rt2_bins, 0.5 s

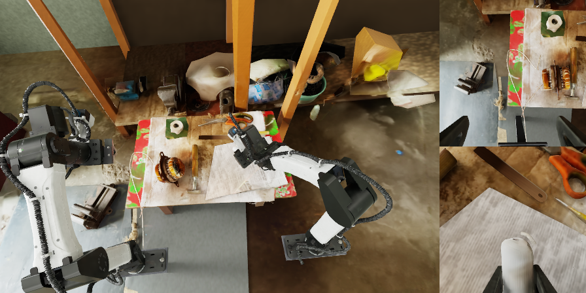R 355 -97 70, 51 25 -83, 55 -83 9, 31. L 275 350 302, 47 -1 -88, -2 -100 0, 94. Camera -85 8 904, 50 -2 -87, -9 -100 -3

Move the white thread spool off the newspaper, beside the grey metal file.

0 177 157 126 126 129 163 241 128 128 128 128 128 128 0
